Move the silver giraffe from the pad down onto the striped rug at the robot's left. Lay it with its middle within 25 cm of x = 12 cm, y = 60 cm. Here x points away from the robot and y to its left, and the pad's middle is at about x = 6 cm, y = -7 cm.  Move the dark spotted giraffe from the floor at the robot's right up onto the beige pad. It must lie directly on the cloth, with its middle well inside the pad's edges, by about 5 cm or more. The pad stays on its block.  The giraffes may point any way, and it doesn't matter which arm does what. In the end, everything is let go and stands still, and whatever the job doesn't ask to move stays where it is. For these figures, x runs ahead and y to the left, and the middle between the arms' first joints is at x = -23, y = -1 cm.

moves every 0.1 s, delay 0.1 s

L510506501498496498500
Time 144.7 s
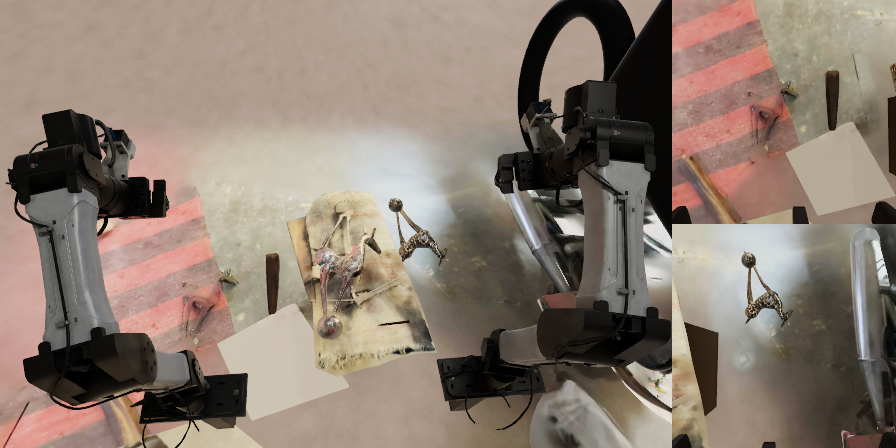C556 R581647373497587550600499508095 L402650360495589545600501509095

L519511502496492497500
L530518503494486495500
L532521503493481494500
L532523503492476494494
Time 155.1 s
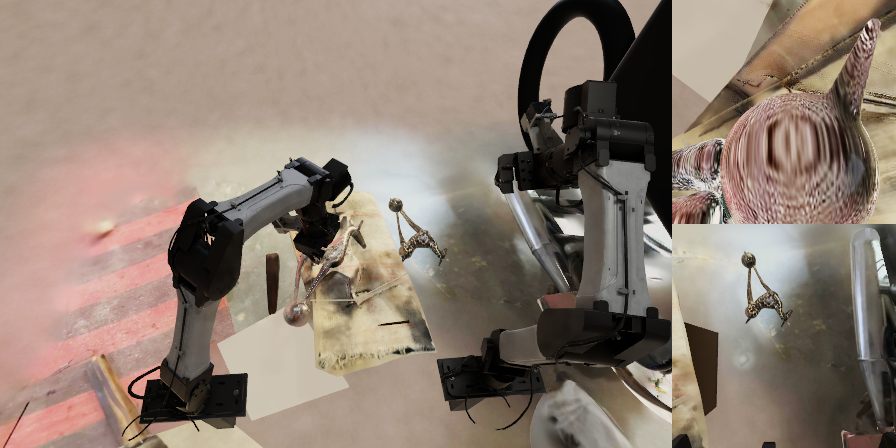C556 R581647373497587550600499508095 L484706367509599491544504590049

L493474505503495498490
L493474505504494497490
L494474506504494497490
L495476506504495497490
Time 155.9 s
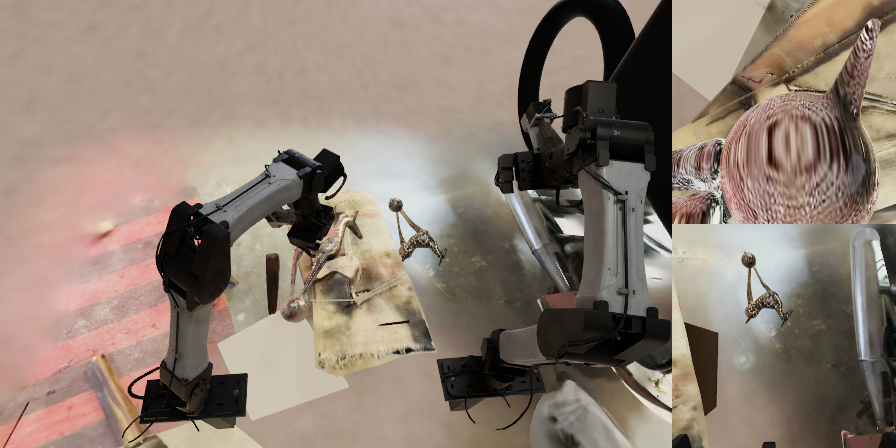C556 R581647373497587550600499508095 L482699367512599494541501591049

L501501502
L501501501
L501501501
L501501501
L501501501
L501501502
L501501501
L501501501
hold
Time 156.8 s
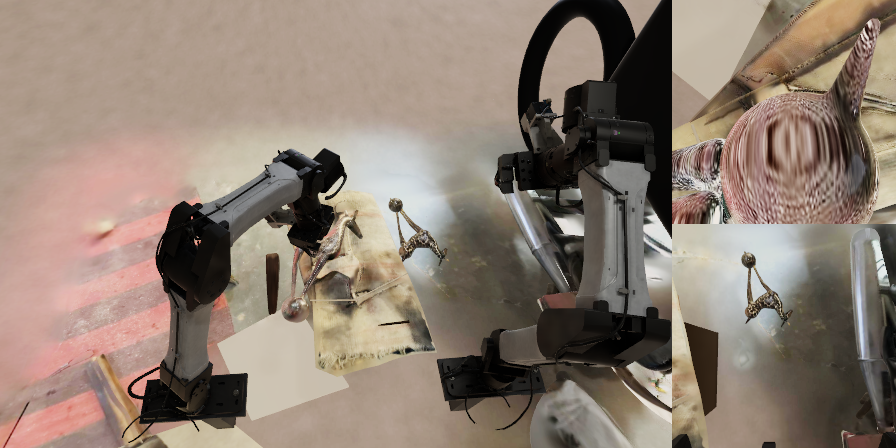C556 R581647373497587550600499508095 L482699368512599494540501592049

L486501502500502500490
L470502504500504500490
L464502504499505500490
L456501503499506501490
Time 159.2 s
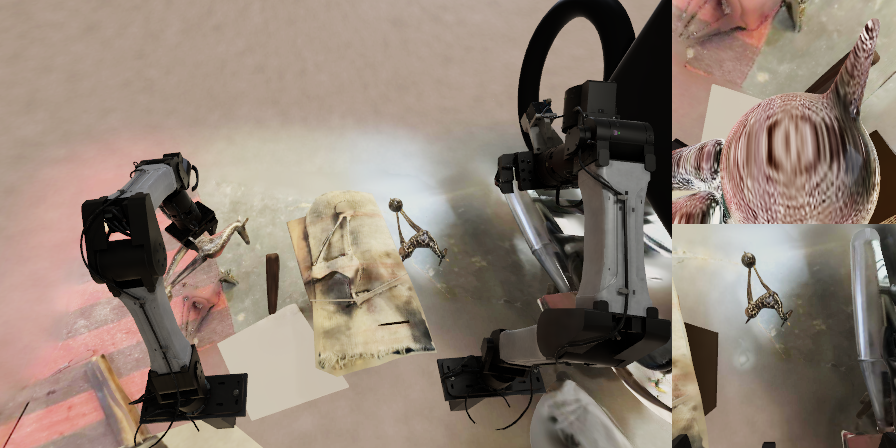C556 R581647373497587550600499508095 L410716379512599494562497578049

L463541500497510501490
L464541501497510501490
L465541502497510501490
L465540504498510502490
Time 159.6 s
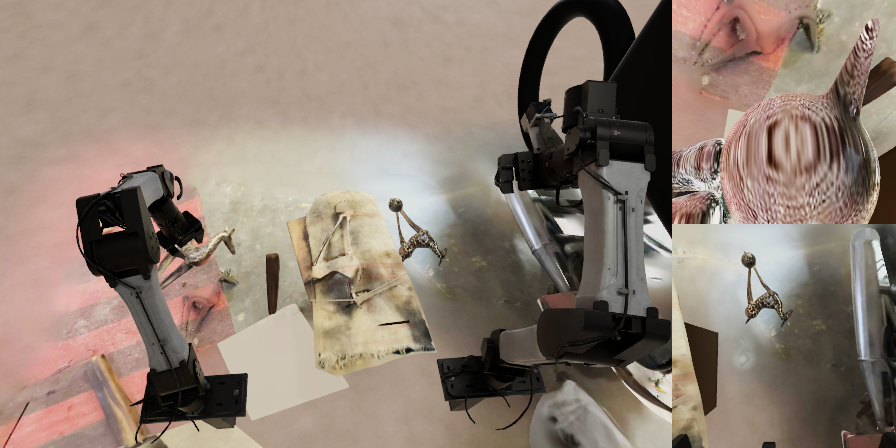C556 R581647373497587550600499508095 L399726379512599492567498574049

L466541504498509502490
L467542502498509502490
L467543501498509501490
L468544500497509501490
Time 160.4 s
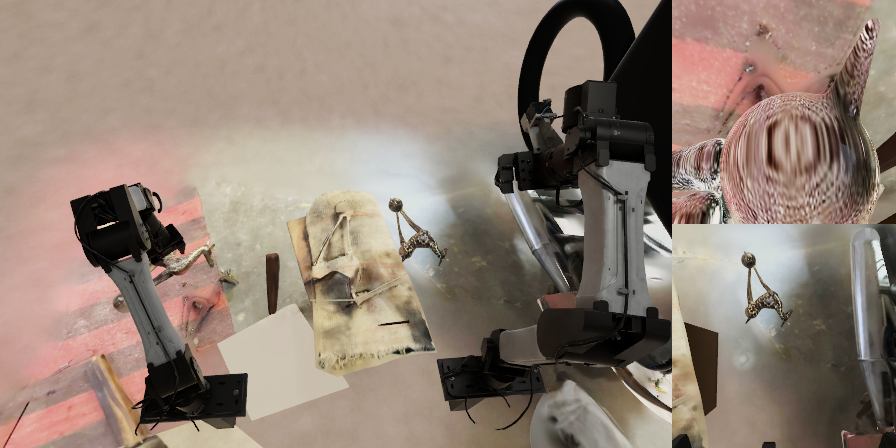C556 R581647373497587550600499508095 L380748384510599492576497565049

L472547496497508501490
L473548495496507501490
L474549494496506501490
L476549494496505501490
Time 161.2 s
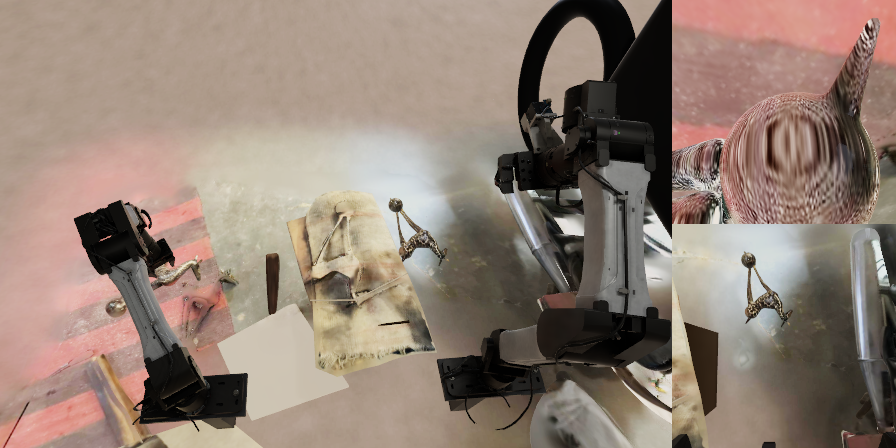C556 R581647373497587550600499508095 L364773388509599493580497560049

L492540487495502500490
L495535487495502500490
L498530485495502500490
L498528486495501500490
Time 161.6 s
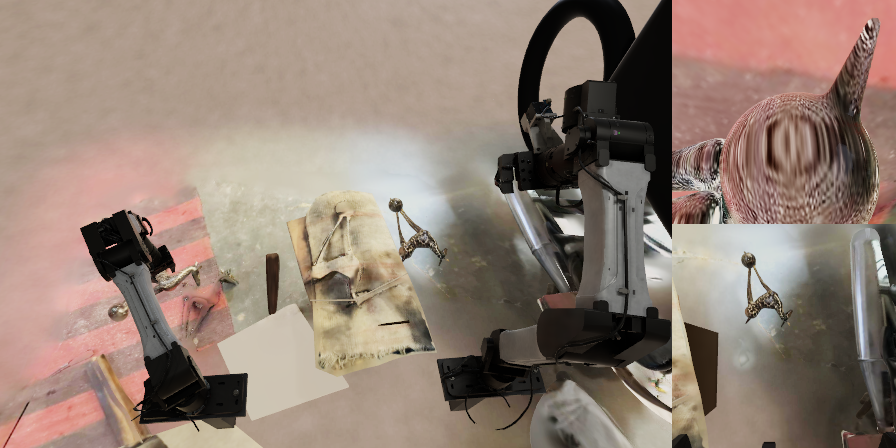C556 R581647373497587550600499508095 L361782389509599493581497559049

L500525485495501500490
L500524484495501500490
L500523483495501500490
L500523485495501500490
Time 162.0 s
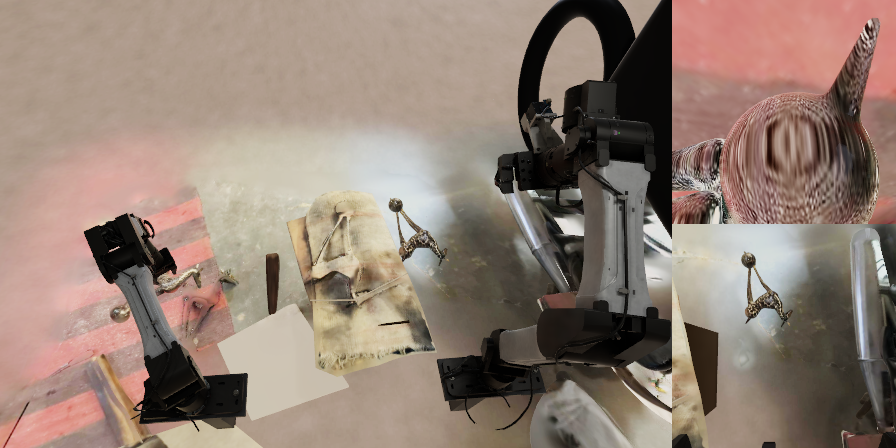C556 R581647373497587550600499508095 L361786389509599492581498559049

L500522485496501500490
L500522484496501500490
L501522483495501500490
L501521483495501500490
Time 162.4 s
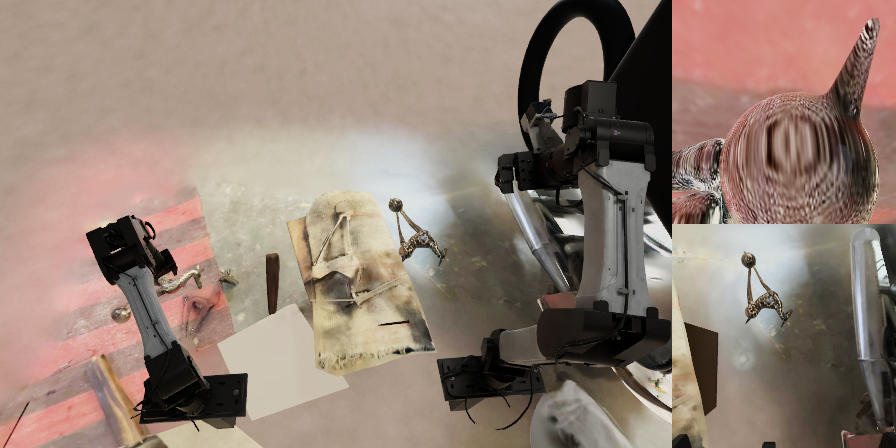C556 R581647373497587550600499508095 L361788390508599493581497559049

L501520483495501499490
L501517483495501499490
L500515484495500500490
L501514484495500500490
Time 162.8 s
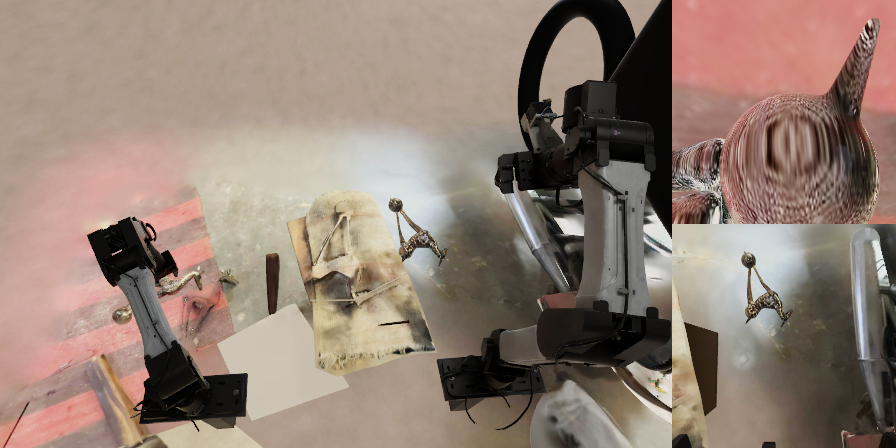C556 R581647373497587550600499508095 L361790389508599493581498559049

L502514483495500499490
L502513485495501499490
L501509488496500500490
L500504494
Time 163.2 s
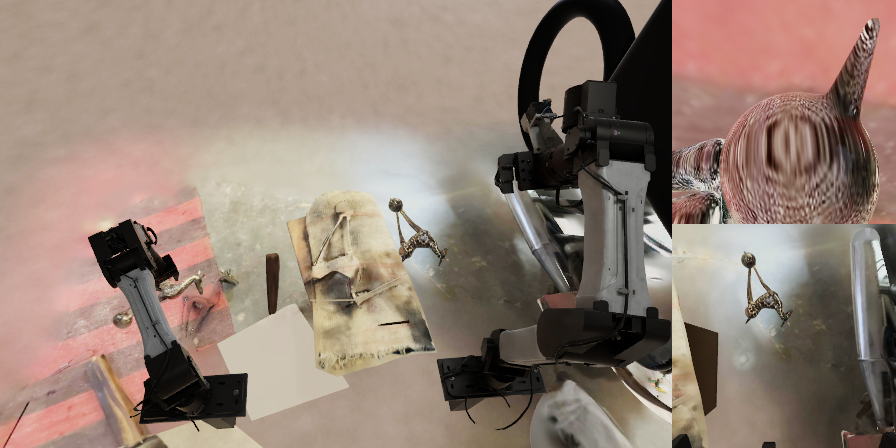C556 R581647373497587550600499508095 L361793386509599490581499559049

hold
L501497501
L501497501
L501498501
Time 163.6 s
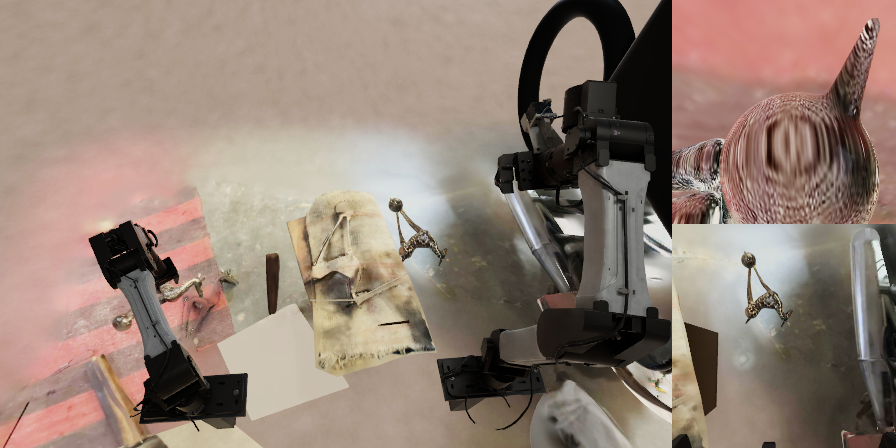C556 R581647373497587550600499508095 L361794385508599488581500559049

L501498501
L501498501
L501498501
L501498502
L500498501
L500498501
L500500501
L500503501
L500503501501500500519
L500503501501500500519
L500503501501500500517
L500503502
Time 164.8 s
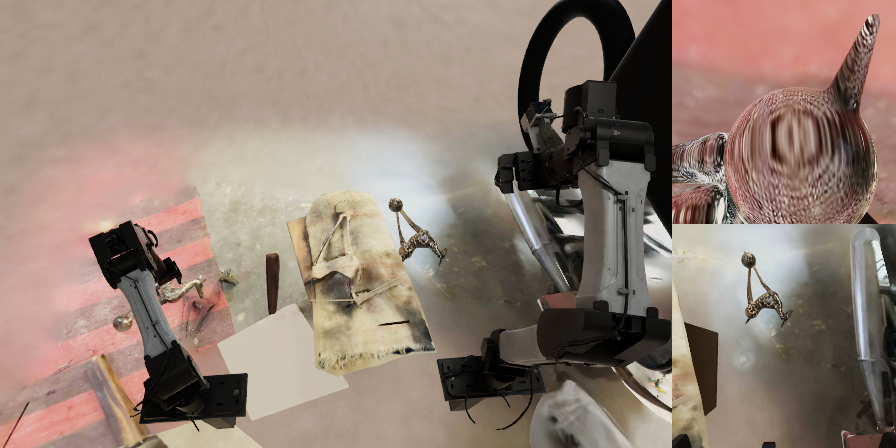C556 R581647373497587550600499508095 L361794385508599488581501559066

L500503502
L500503502
L500495503
L499487504
L499480505
L499472506
L498459508
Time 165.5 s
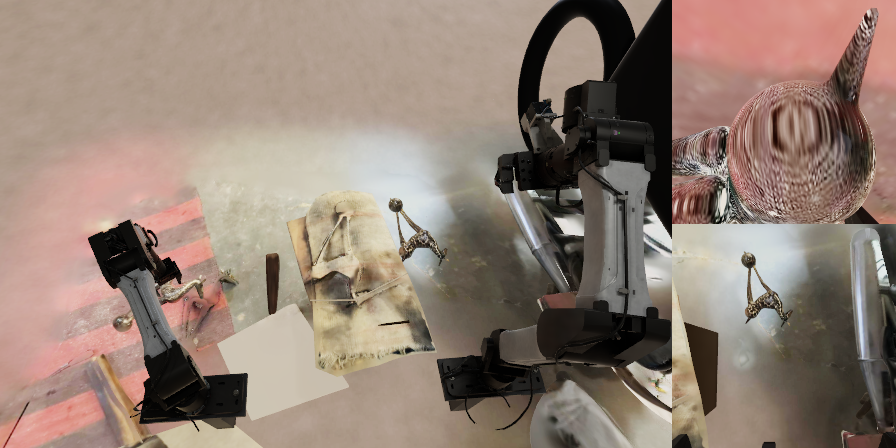C556 R581647373497587550600499508095 L361792384508599488581501559067

L499449507
L505441495
L512436484
L514447480
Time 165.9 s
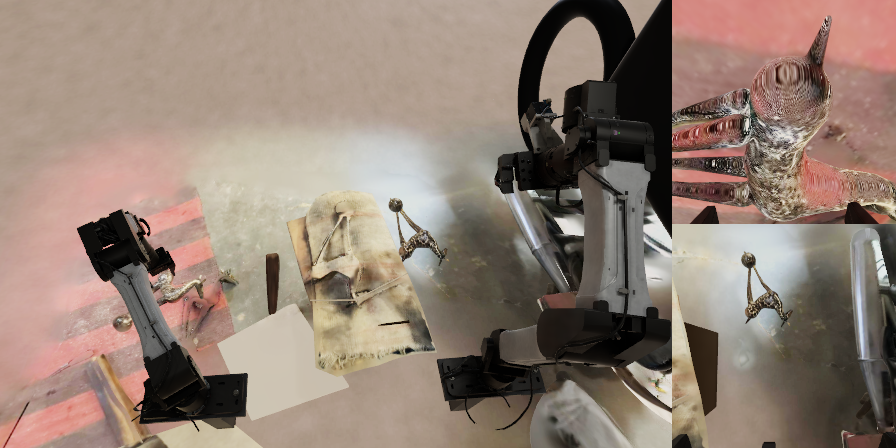C556 R581647373497587550600499508095 L361778384508599488581501559067

L510460486
L505480494
L504493496
L502499500
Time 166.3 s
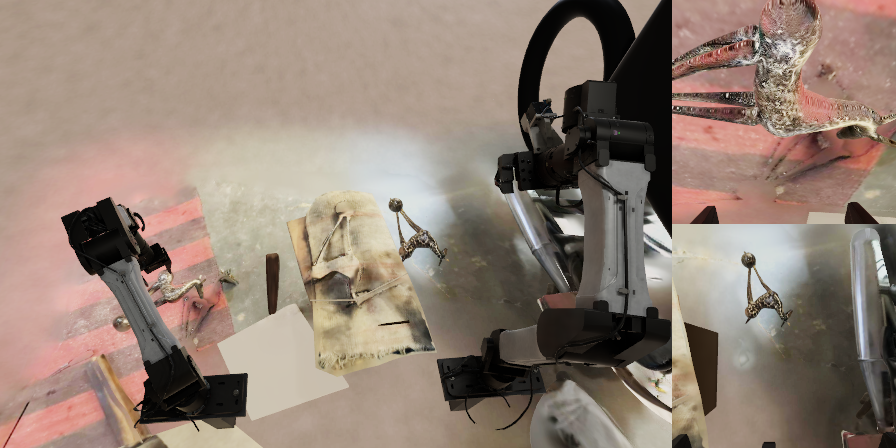C556 R581647373497587550600499508095 L364765380508599488581501559067

hold
L501498501
L500498502
L500497502
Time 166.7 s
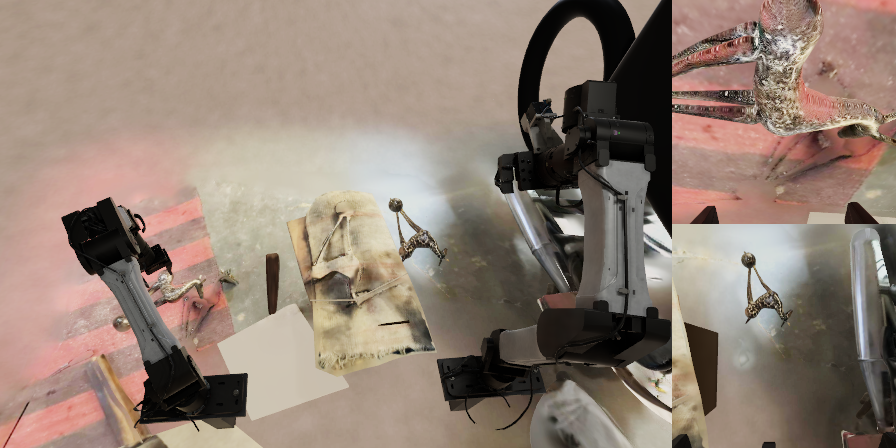C556 R581647373497587550600499508095 L364766379508599488581501559067

L499497502
L500497502
L500499501
hold
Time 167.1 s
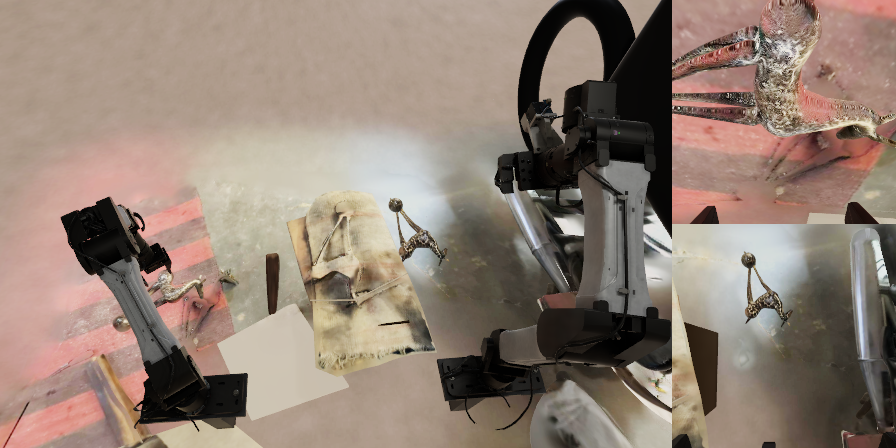C556 R581647373497587550600499508095 L364765380508599489581501559067

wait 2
R498510505499503501500
R496520509498506501500
R494532515497510502500
R492535519497512503500
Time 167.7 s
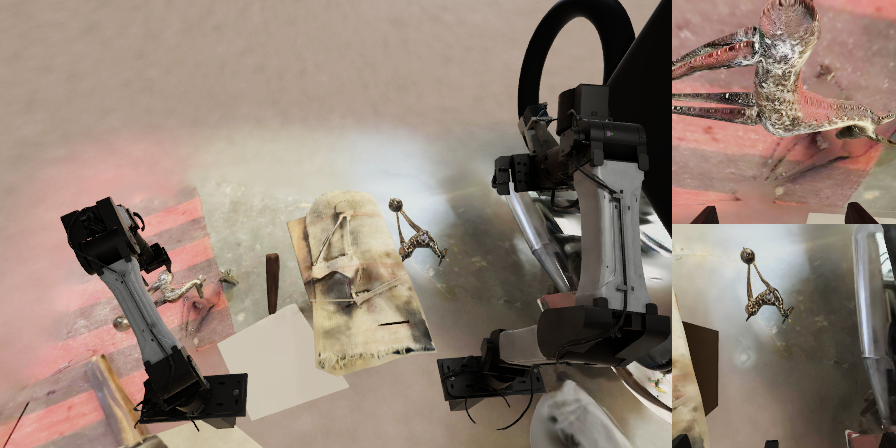C556 R580651374497588547600500506095 L364765380508599489581500559067

R493535523499514503500
R494535525499516503500
R494537526499516503494
R494538527499516503494
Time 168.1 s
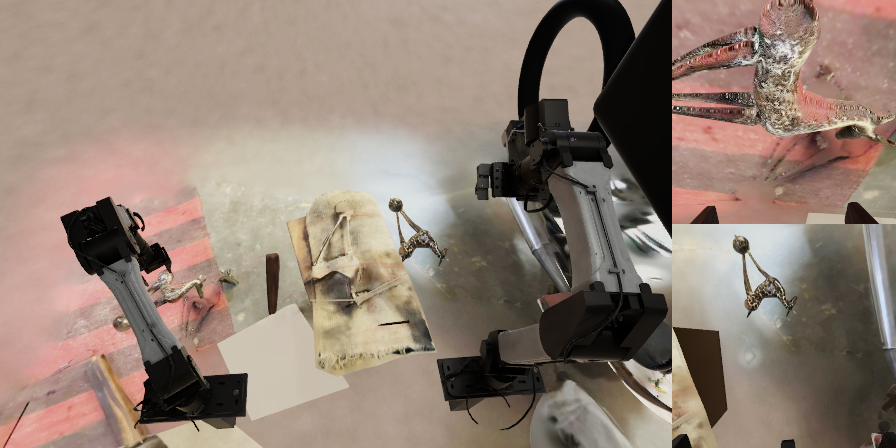C556 R577664378500591542600503495093 L364765380508599489581500559067

R494538526499516503495
R494538526499516503500
R493538525499516503500
R493538525499517503500
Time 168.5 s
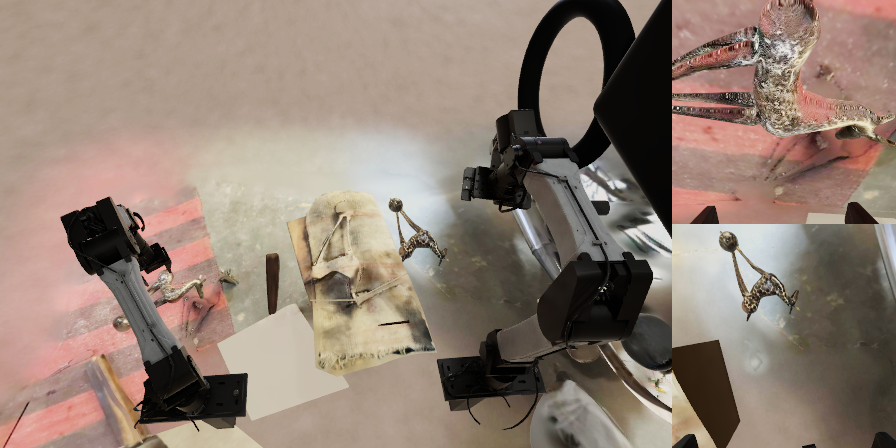C556 R574677385502593538598505482088 L364765380508599489581500559067

R492539524499516503500
R493539524499516502500
R492539523498516502495
R492540523498516502495
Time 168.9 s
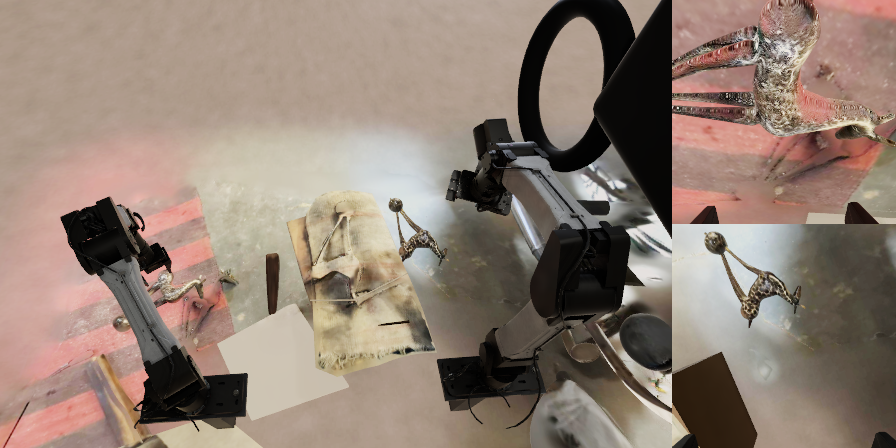C556 R571690391505594533595506468087 L364765380508599489581500559067

R493541522498516503500
R493541521498516503500
R493541521498516502500
R491541520497515502500
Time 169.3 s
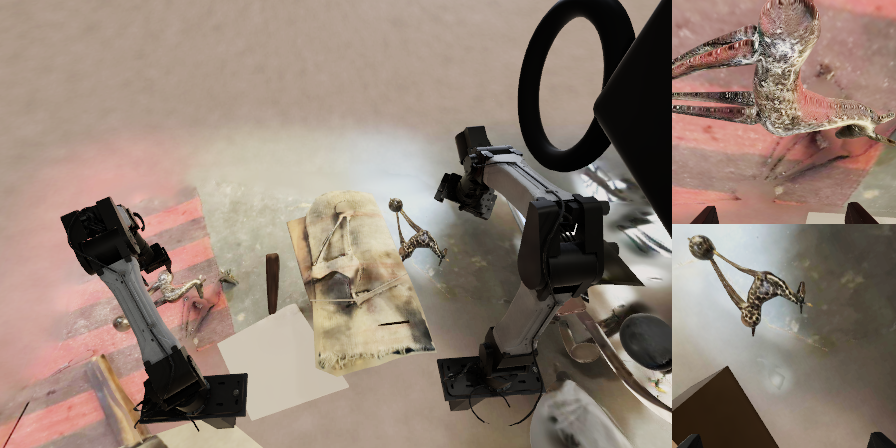C556 R569703398506596528589508455083 L364764380508599489581500559067

R491540521497515502500
R492537523498515502500
R492535525499516502494
R492536525499516502494
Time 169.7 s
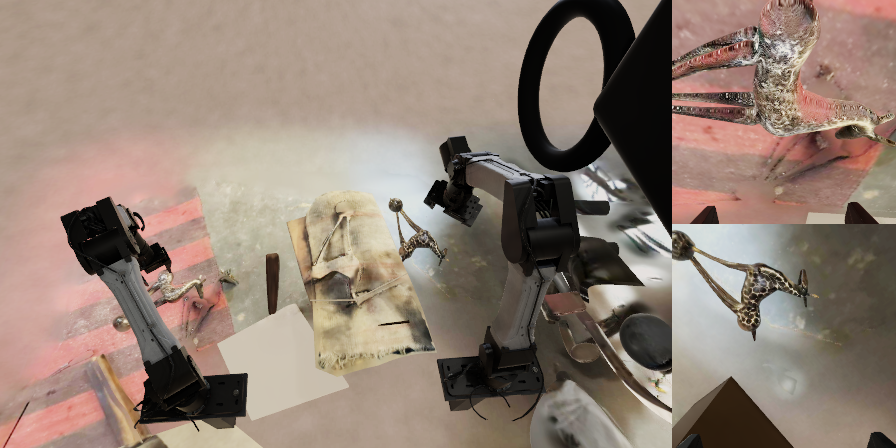C556 R566718402507597521582506443082 L364764380508599489581500559067

R492537523498515502500
R492539521498515502500
R492539520497515502500
R491540519497515502500
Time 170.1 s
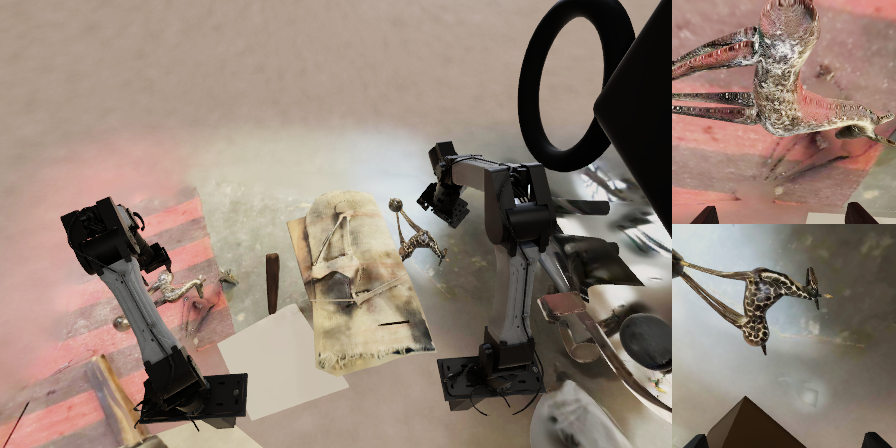C556 R564730409508598517573506432078 L364764380508599489581500559067

R491541518496515503500
R492542515496514503500
R492543514495514503500
R492544512495514503500
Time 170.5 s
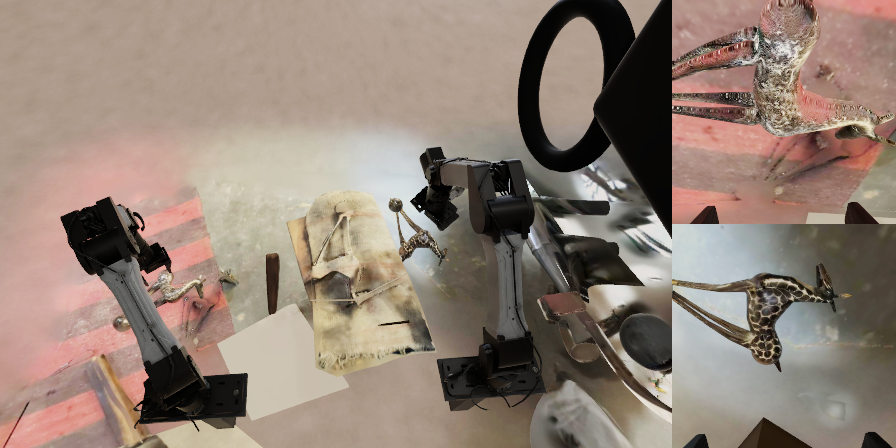C556 R562743416508599513563506423078 L364764380508599489581500559067

R492544512495511503500
R493542508496509502500
R494531503496506501500
R496527501497504501500
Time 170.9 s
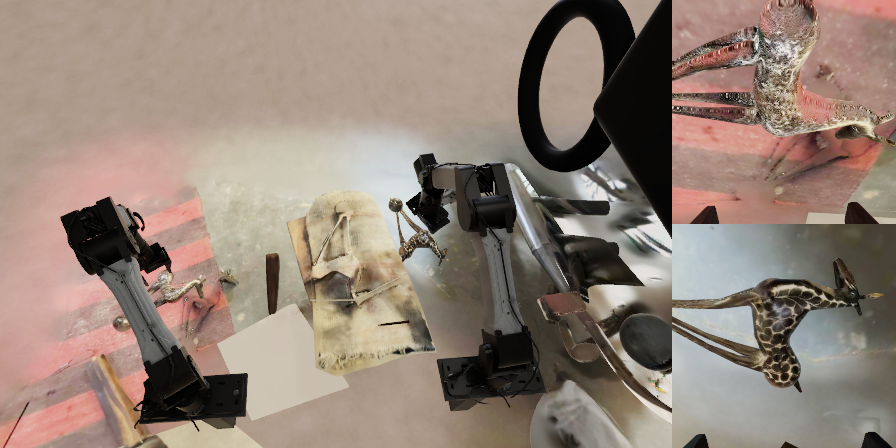C556 R560756421507599511555505416078 L364764380508599489581500559067

R496524502
R496524502
R497524500
R497521498497500500500
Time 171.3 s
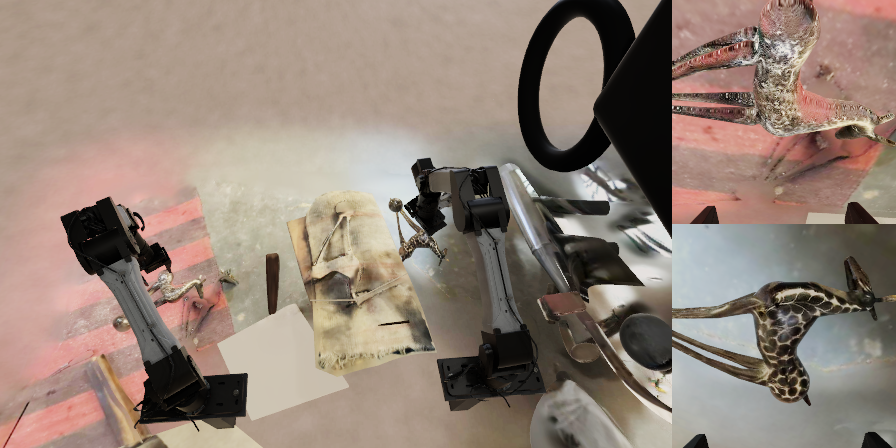C556 R560762423506599511553506415078 L364764380508599489581500559067

R497518498
R498515498
R498515498
R498516497
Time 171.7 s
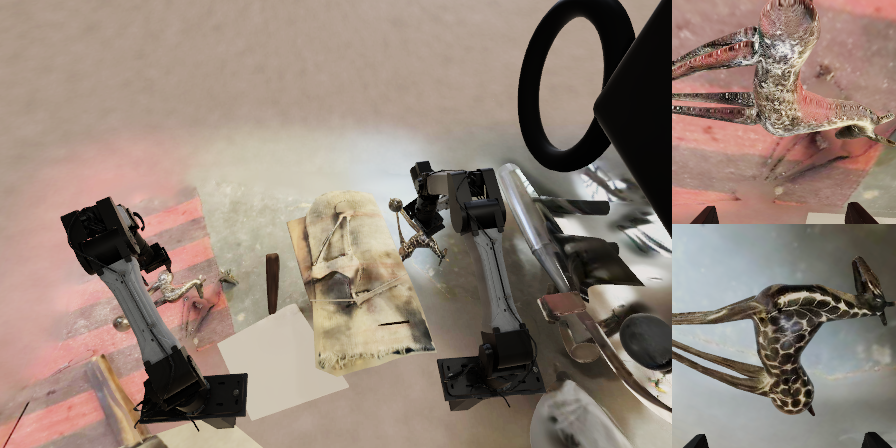C556 R559766424506599511553506415078 L364764380508599489581500559067

R498517496
R499515495497500500500
R499512494497500500500
R499509495
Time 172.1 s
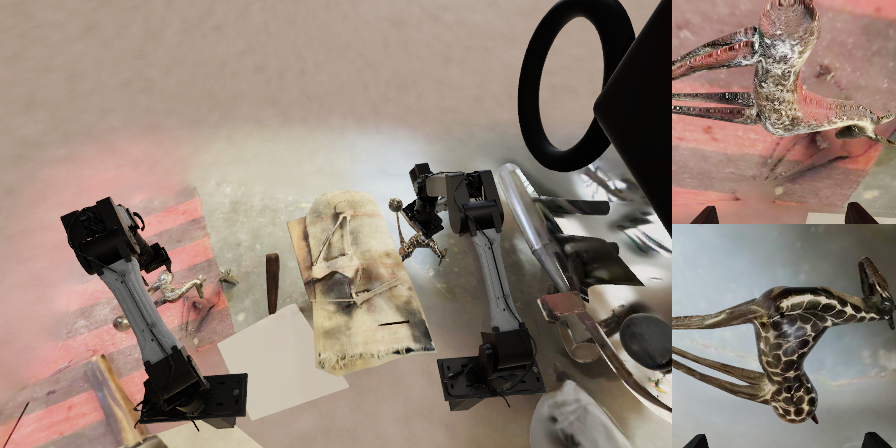C556 R559769425506599511553506415078 L364764380508599489581500559067

R499508495
R499508495
R499508494497500500500
R499508494497500500500
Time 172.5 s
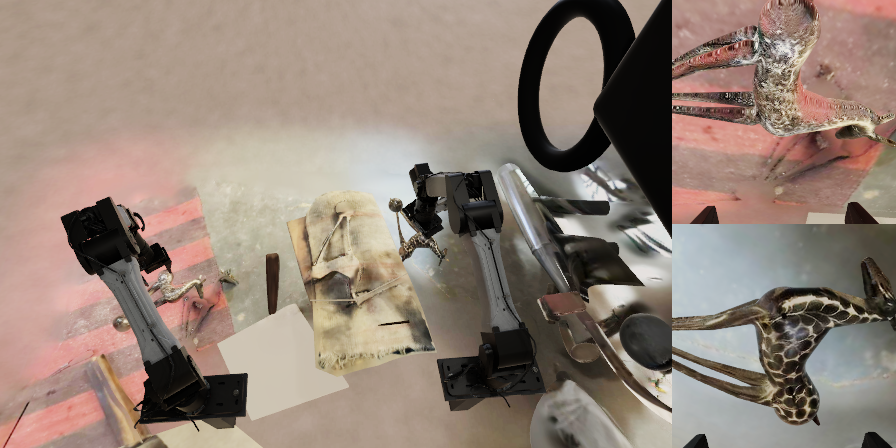C556 R559769425506599511553506415078 L364765380508599489581500559067

R499505494
R499502496
R499500497
R499499498
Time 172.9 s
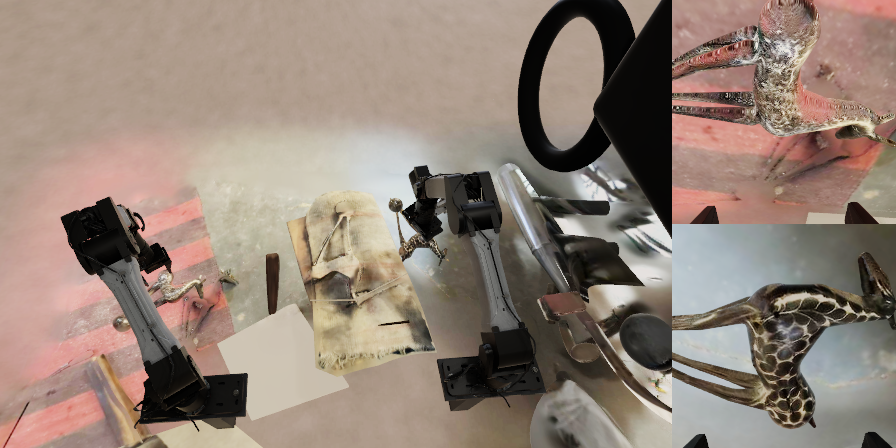C556 R559771424506599509553505415078 L364765380508599489581500559067

hold
hold
hold
hold
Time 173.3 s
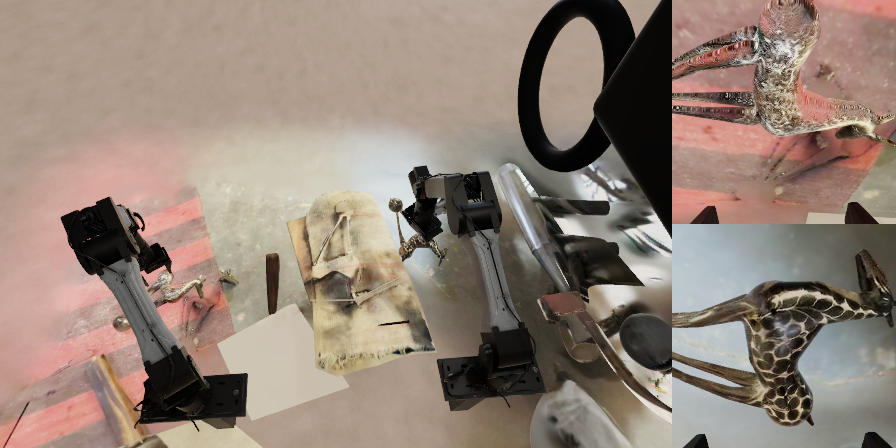C556 R559771423506599508553504415078 L364765380508599489581500559067

hold
R500511501500500500494
R501522502500500500494
R501536503
R502542502
R502532503
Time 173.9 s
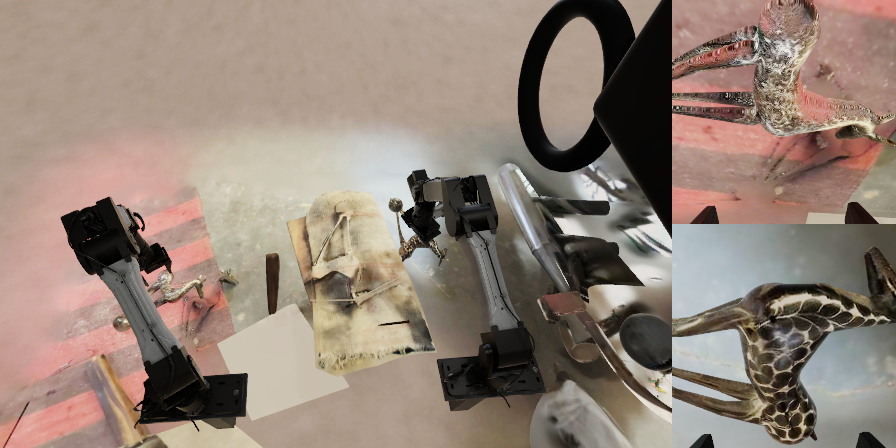C556 R559778423506600507553503415072 L364765380508599489581500559067

R501524505
R502518510503500500500
R501512512504500500500
R502514508
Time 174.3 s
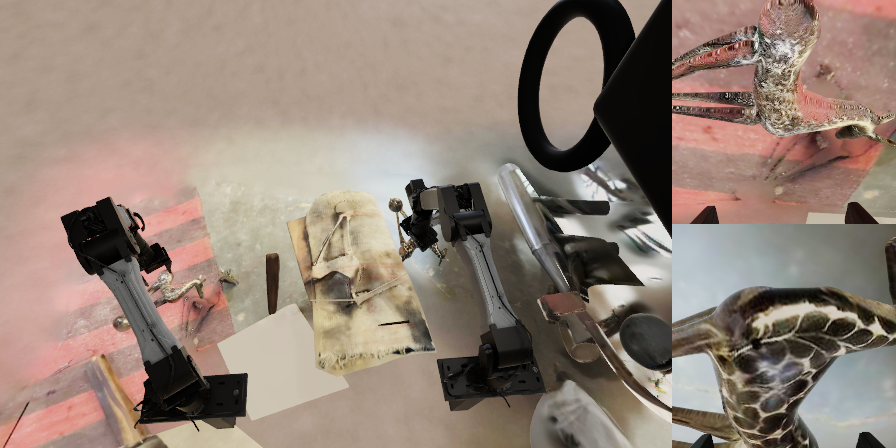C556 R559786423506600506553502415072 L364765380508599489581500559067

R503515503
R503516504
R504513504
R504511504
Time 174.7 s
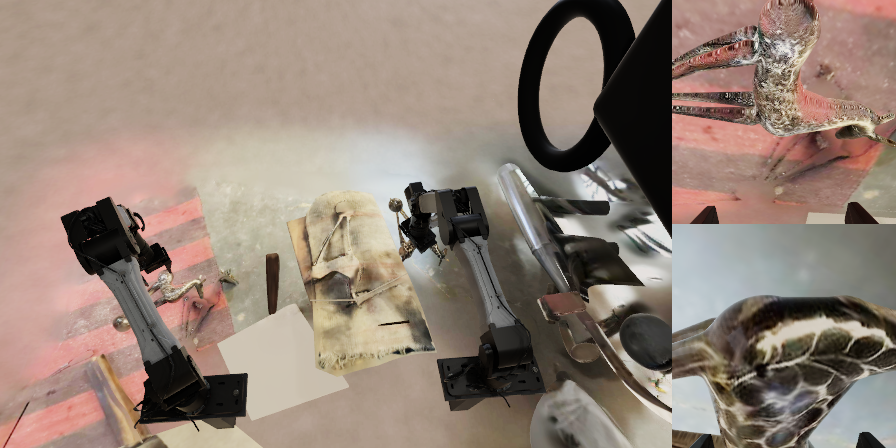C556 R559791424506600506553502415072 L364765380508599489581500559067

R504509505
R504510505
R504512504
R505512503
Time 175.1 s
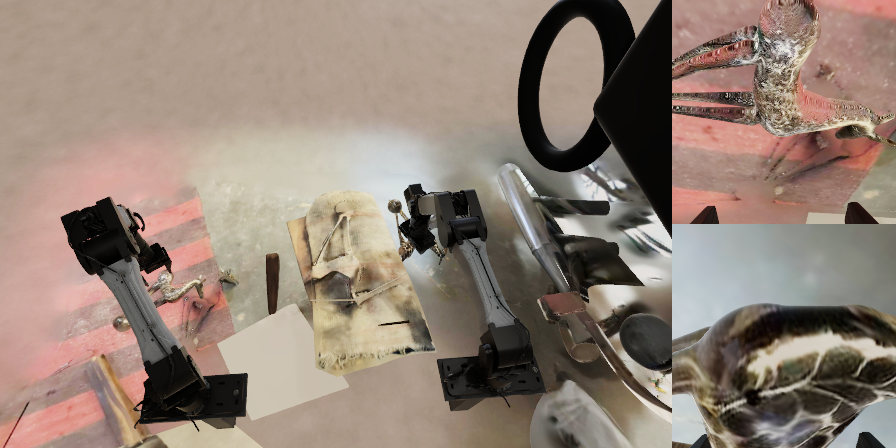C556 R559793425506600507553503415072 L364765380508599489581500559067

R505508502501500500494
R504505502501500500494
R504503501
R503503502
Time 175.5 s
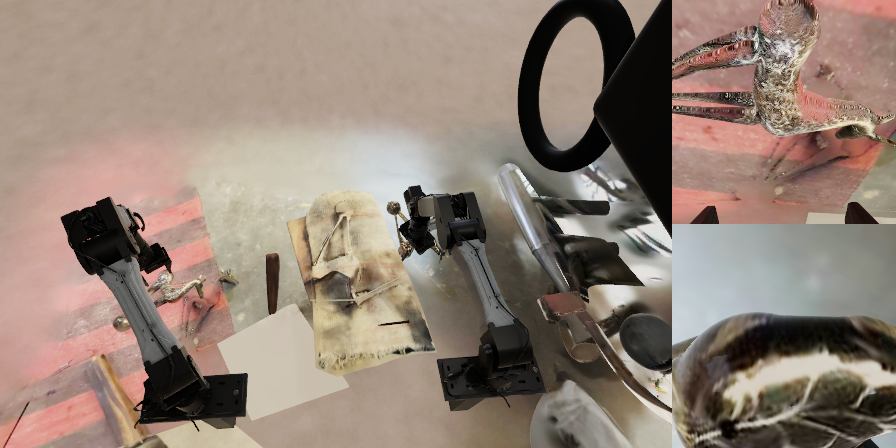C556 R559795425506600507553503415067 L364765380508599489581500559067

R503503502
R503503502
R503502502501500500493
R502502501501500500493
hold
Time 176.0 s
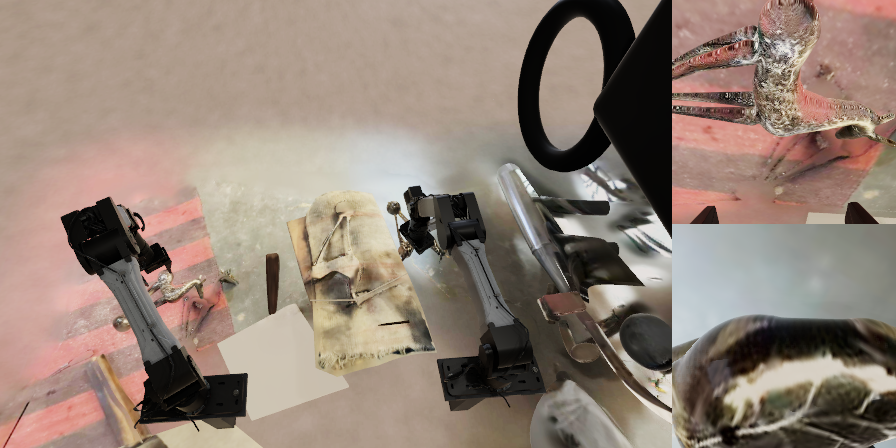C556 R559796425506600508553503415062 L364765380508599489581500559067

hold
hold
R501501498
R501501498499500500460
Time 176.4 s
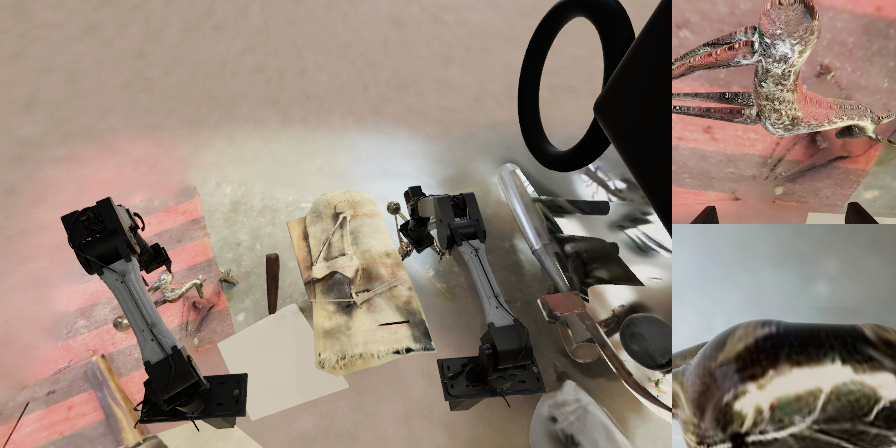C556 R559796426506599509552504415060 L364765380508599489581500559067

R501501498499499500460
R501501496499500499460
R501501496499500499460
R501501496499500499460
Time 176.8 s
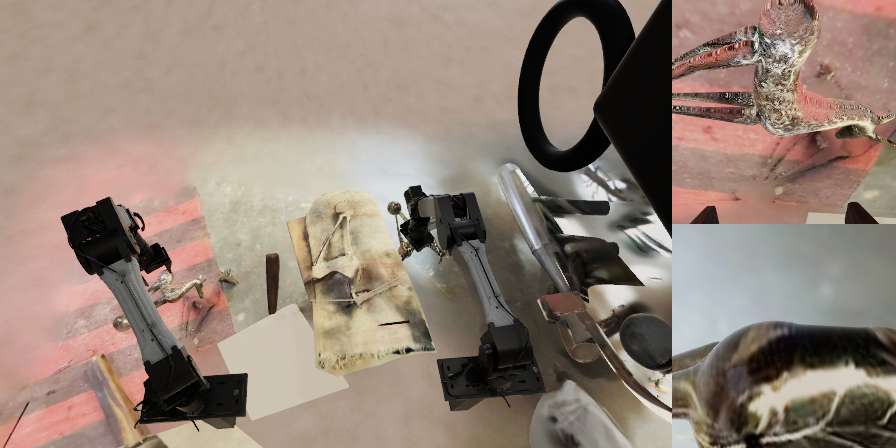C556 R559796426506599509553505415051 L364765380508599489581500559067

R501501496
R501501496
R501501496
R501501496
R501501496
R501501496
R501501496
R501501496
R501501496
R501500497
R501501496
R501501496
R501501496
R502489497
R503477497
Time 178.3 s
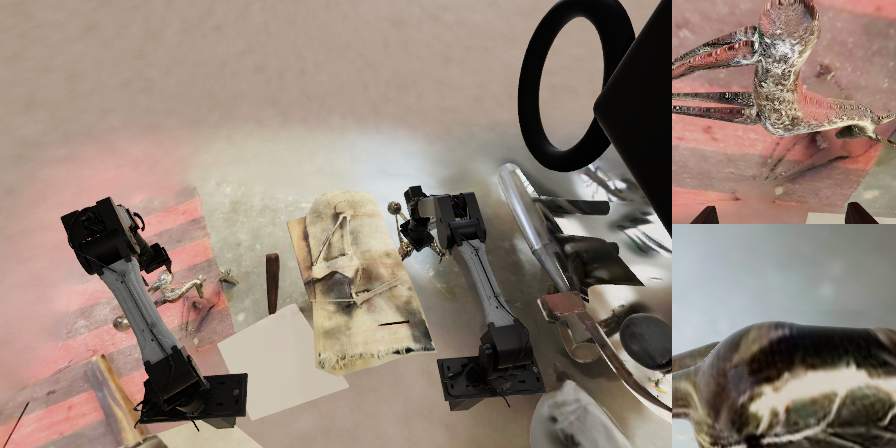C556 R559796426506599510553505415050 L364765380508599489581500559067

R505454497
R507432502
R508410513
R504418529507500501490
